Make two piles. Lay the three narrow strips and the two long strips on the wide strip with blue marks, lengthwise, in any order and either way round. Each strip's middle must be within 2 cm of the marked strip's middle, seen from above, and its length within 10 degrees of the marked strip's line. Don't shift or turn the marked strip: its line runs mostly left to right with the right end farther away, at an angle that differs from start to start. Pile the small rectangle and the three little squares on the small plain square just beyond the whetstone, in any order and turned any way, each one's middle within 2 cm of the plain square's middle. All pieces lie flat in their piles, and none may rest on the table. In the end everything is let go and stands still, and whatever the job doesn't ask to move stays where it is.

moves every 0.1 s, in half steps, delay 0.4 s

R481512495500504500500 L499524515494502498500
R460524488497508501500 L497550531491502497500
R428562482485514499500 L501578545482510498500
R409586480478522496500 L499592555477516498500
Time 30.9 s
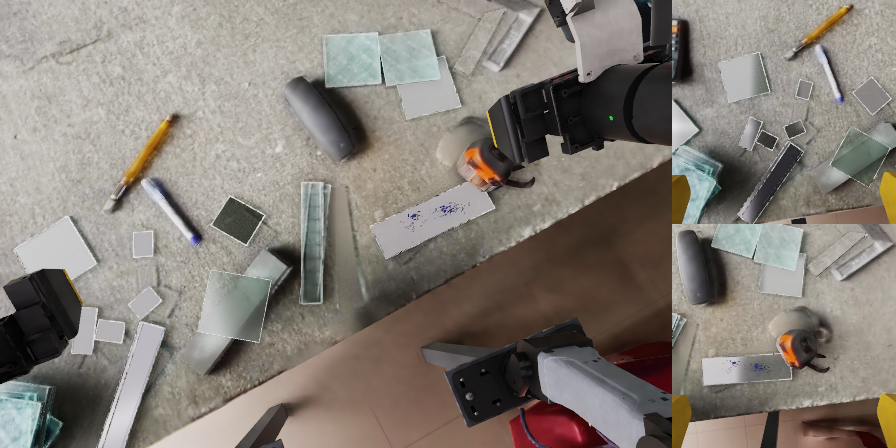C578 R553617304484588545594499535093 L426614256484587546594499535093

R398600476477530494492 L499602561477518500489
R394608477477538494492 L498612565478516501489
R392612474477542494485 L500622566478518503479
R391608473479544494489 L500624570478518503484
R384600475482544498483 L500622572478518501477
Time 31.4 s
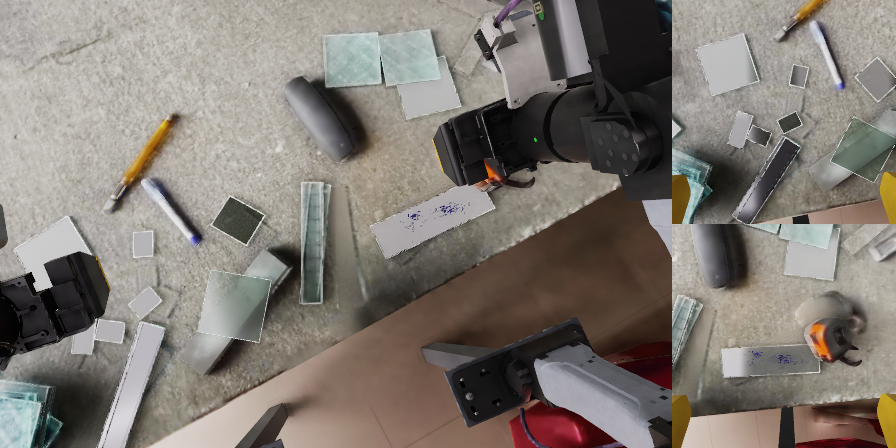C578 R540628300485593535593501536092 L428628262491593535596498529092

R377596475481542500489 L500624572478518501484
R379600471479540499490 L496614569480518501486
R382602468478540496495 L497604567482518502492
R393596472479538499500 L496594552482518502495
R403588475478536503500 L494582545483518500500
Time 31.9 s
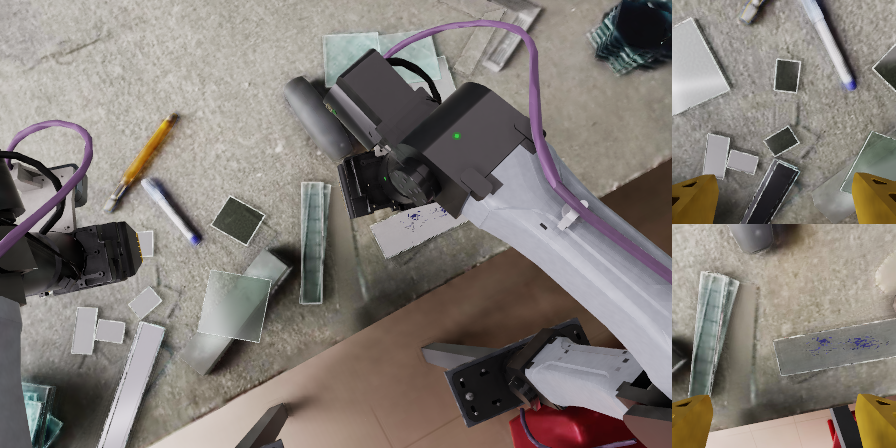C578 R515650292494598518598502522068 L430653274498599517598499519061

R440584478482528502500 L496572524487516502500
R470586478485522499500 L500568506489512500500
R488570481490514498500 L503552499493510502500
R499562480491508497500 L505548493494508500500
R502532488494504498500 L500524494496504501500
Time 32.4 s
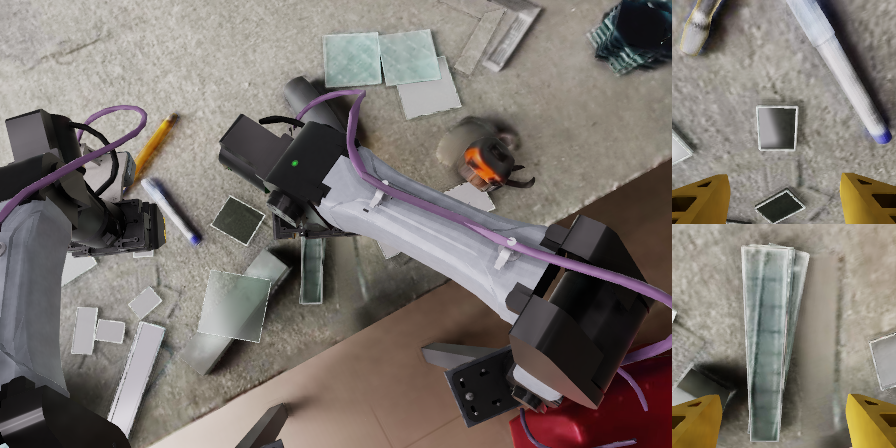C578 R495673287501600505600499504061 L430677283501600502599499510052

R505506493 L498504493496500499500
R507498492 L498496493
R510498491495502496500 L498496493
R508498490495502496500 L500496494
R508498490495502496500 L500496494
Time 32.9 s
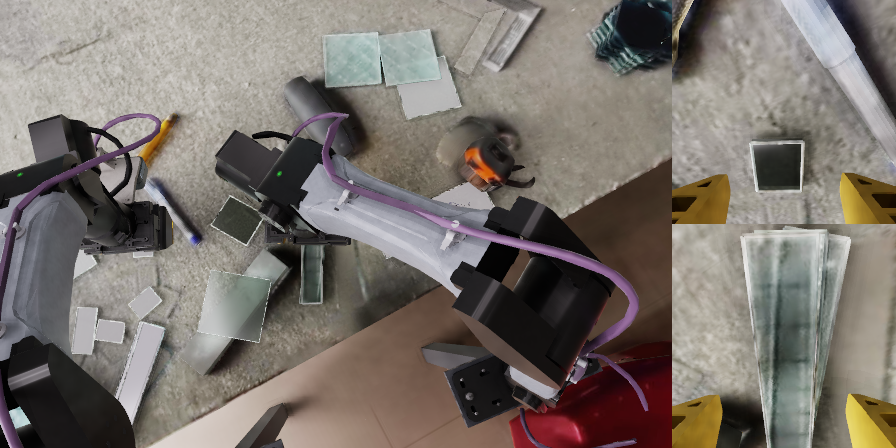C578 R492683286500600502600501497061 L430684284501600500600499508052

R508498490495502496500 L500496494
R510498491495502496500 L500496494
R510498491495502496500 L502496494
R508498490 L502496494
R508498490 L501498496
R510498491 L501498496
R510498491
R508498490
R510498491
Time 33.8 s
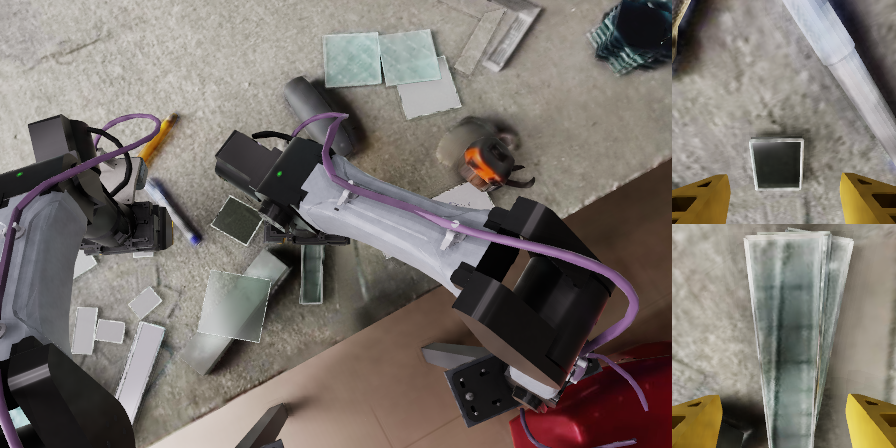C578 R491683286499600502600501497061 L430684284501600500600499508052

R510498491
R510498491
R510498491
R510498491
R510498491
R510498491
R507498492
R506498494
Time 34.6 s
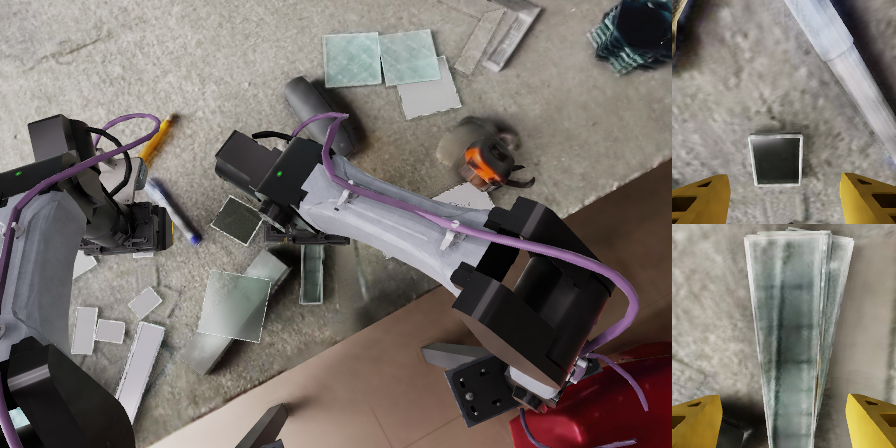C578 R491683286499600502600501497061 L430683283501600499600499508052

R506498496
R506498496
R506520483497502497491 L492522493499498502494
R506540470495506496491 L484542486497496501494
R506550470495504496495 L484550486
R499548480 L488552487
R492542493 L492544493
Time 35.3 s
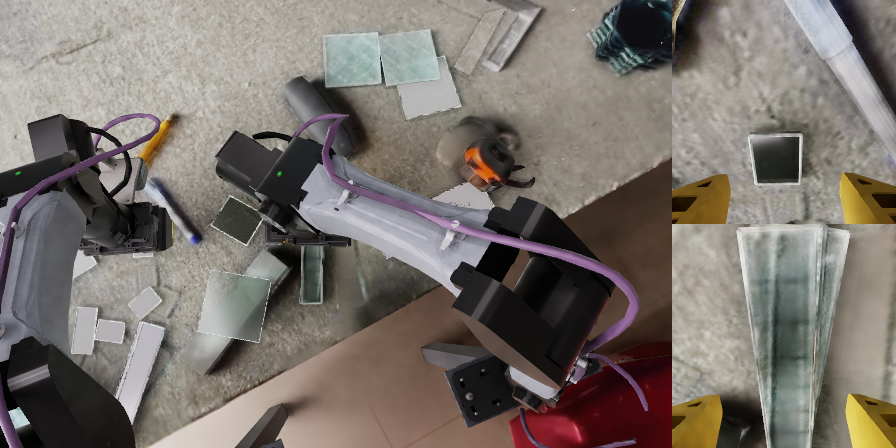C578 R492683286500600501600500497059 L430683283501600499600499507051

R492542497500500500500 L494536498502498501500
R498538495 L497534497
R499536496 L498536495
R499530497499500497460 L499528496500498500460
R501522498499500497460 L499520497502498501460
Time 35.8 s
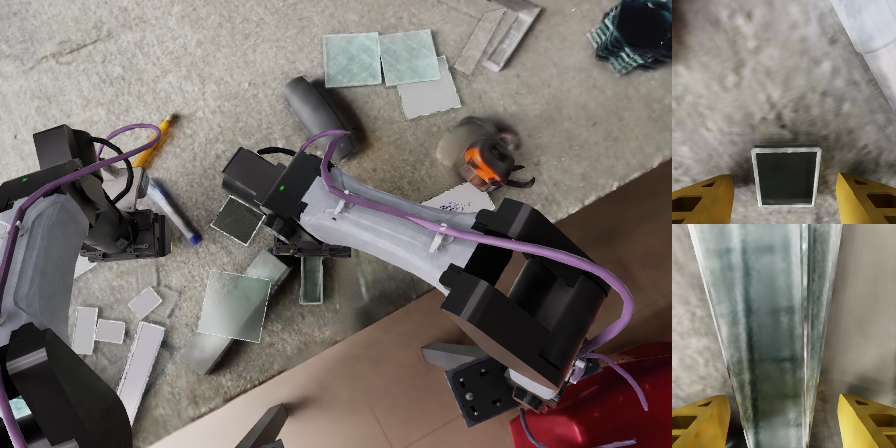C578 R493688282501600499600499494052 L429689281501600496600499508048

R505522498499500496468 L501520496501500498472
R505522498499498496472 L501520496501500498474
R504480499501498496472 L503480499504498499474
R503436503503498499472 L503440503506498500474
R528406510503518499490 L523410508506498500490
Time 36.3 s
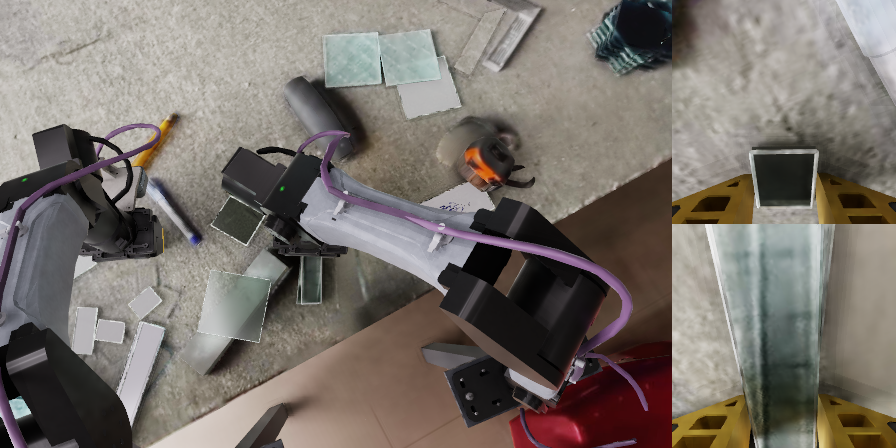C578 R492688283499600499600501494029 L428689282500600496600500508027

R551382516504540501490 L540382514508498501490
R599406521506566502490 L582396521508498501490
R638442529505588504490 L622420523506498500490
R664480523502598501490 L640466519498498499490
R666498517499602497490 L637498515492494497490
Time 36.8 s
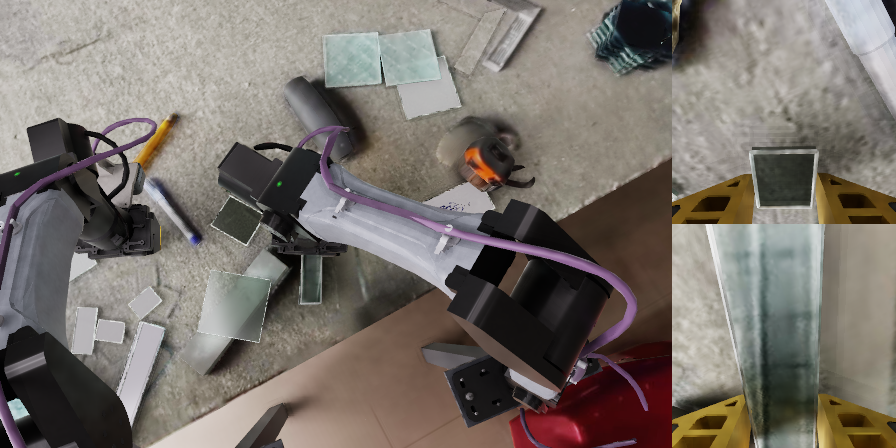C578 R493683283500600498600500491029 L428684283500600496600500508027

R637500520503600499490 L611508527501490498490
R618500521504600501490 L594520540505486498490
R586528514503588499490 L563544525503486499490
R561558509499576496490 L542558513503488499490
R530562506501548496490 L521556507503488499490
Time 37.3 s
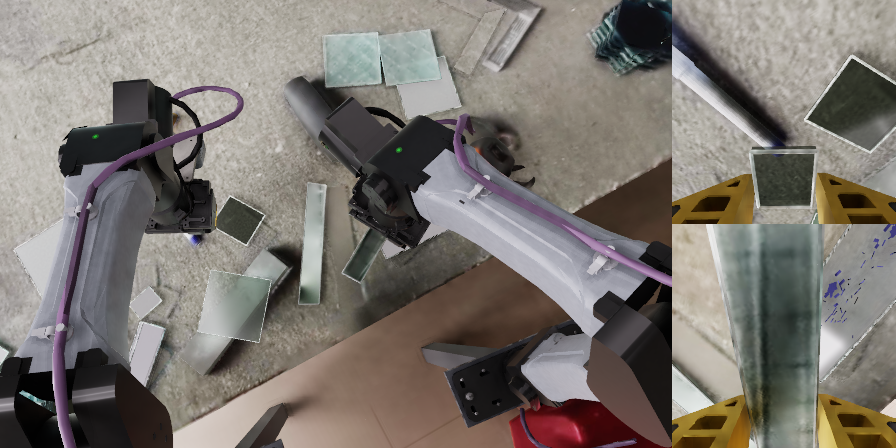C578 R521675287499600499579500439029 L452675289499600497600501500027

R510552512503528497490 L510554502503490499490
R500526517506512500490 L501528504505492498490
R496504516508504501490 L498506506507494498490
R500498511506500500490 L498498506507494498490
R504498506 L501498503505496498490
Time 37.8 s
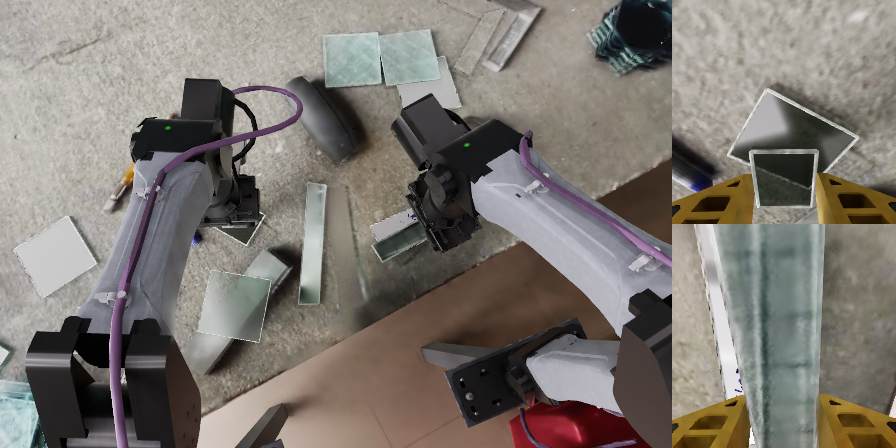C578 R535682287501600496542496409029 L463682291499600496600501502027

R504498506 L501498503505496498490
R502498505 L503498503505496498490
R502498505 L503498503505496498490
R504498506 L501498503505496498490
R504498506 L501498503505496498490
R504498506 L503498503505496498490
R504498506 L503498503505496498490
R504498506 L501498503505496498490
R502498505 L501498503505496498490
R502498505 L501498503505496498490
R505498504 L501498503505496498490
R505498504 L501498503505496498490
R506498502 L501498503505496498490
